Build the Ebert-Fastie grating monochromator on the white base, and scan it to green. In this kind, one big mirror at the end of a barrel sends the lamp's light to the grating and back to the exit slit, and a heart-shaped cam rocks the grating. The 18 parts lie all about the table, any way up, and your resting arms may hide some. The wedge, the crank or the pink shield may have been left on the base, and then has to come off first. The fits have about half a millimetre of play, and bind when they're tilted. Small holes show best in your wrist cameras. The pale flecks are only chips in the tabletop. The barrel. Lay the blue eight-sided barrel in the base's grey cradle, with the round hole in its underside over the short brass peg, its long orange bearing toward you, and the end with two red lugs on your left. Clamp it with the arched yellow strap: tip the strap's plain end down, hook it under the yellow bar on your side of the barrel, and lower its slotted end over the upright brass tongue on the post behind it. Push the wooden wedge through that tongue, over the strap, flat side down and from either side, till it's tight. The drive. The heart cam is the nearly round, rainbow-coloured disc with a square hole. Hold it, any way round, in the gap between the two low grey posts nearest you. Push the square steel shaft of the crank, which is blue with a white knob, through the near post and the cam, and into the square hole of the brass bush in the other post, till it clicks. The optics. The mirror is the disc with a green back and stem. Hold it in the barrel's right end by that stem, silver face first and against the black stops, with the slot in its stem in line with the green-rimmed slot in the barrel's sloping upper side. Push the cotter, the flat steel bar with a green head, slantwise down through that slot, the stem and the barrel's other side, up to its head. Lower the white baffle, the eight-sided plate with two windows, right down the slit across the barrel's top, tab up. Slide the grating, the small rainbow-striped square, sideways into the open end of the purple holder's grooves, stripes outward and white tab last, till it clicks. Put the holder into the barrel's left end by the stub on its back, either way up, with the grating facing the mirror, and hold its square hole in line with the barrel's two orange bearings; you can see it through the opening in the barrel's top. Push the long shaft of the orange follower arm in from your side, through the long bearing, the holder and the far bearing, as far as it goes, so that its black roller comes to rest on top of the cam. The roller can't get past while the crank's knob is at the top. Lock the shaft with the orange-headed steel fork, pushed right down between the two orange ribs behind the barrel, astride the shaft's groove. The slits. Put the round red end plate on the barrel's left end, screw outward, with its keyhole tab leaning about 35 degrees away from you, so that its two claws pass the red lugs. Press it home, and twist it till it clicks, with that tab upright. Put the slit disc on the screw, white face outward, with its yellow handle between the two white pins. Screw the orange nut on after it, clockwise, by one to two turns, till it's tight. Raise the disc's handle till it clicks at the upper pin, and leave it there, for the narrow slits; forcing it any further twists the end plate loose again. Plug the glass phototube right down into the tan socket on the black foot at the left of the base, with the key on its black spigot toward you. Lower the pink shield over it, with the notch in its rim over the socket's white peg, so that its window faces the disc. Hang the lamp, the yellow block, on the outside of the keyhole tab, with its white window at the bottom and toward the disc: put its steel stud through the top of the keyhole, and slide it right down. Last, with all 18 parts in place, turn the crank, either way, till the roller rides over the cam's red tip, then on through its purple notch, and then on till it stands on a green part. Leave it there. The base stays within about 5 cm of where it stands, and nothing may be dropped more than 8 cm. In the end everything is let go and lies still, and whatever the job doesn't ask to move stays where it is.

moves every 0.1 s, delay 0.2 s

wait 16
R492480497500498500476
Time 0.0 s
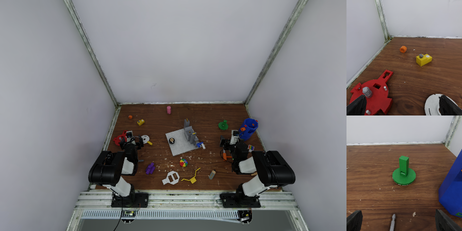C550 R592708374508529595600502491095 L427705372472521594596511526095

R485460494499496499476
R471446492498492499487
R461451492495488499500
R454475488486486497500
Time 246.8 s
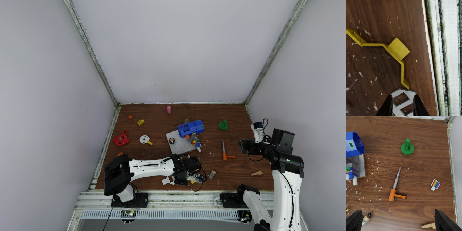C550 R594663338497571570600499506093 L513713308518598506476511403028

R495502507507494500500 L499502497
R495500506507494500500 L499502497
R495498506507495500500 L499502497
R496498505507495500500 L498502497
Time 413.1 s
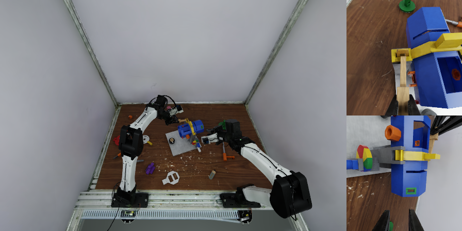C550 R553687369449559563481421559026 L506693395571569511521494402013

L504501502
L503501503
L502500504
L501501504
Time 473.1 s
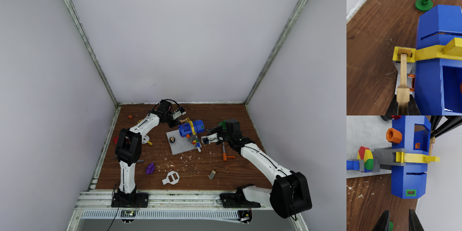C550 R553687369449559562481421559026 L509695394564571529539502408013

L500498499
L500498499
L500498499
L500498499
L499498499
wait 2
L500498499
hold
L500498499500502499490
L501498500501503498490
L502497501501504498490
L503497502501505498490
L503497502501506498490
L504497503500507498490
L505497504500507498490
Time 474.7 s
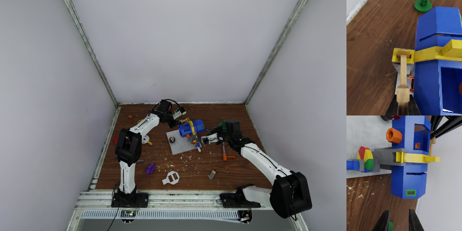C550 R553687369449559562481421559026 L509694394565571529538503408013

L506497504500508497490
L506498504500508496490
L507498505500508496490
L508498505500508496490
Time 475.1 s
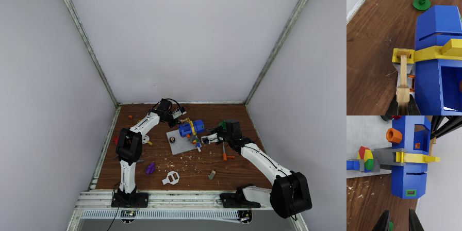C550 R553687369449559562481421559026 L509694394564572527535503406013

L509498505500507496490
L509499505501506496490
L509499505501506496490
L509499505501505496490
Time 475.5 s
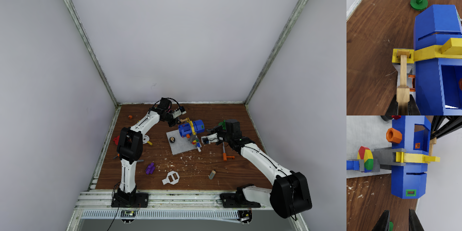C550 R553687369449559562481421559026 L509694395565572524532502405013

L509499504501505495490
L509499504501505495490
L509499504501505495490
L509499504501505495490
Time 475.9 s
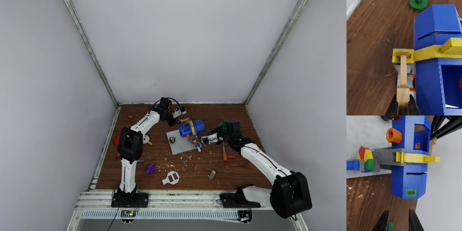C550 R553687369449559562481421559026 L509694395565572523531502405013

L509499504501505495490
L509499504501505495490
L509499504501504496490
L507498503502502497490
L504497501
L503497501
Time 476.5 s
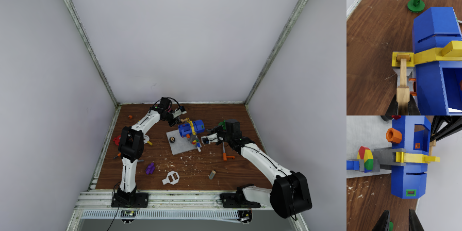C550 R553687369449559562481421559026 L510695396568571521529501404013

L503497501
L503497501
L503497501
L503497501
L503497501
L503498501
L503498501
L502498501
L502498501
L502498500
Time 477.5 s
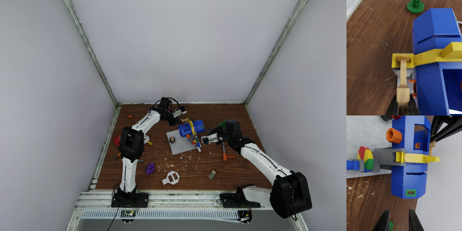C550 R553687369449559562481421559026 L511695396568570521528501404013

L504498501
L507499502500500499490
L508499503
L510499503
L509498503
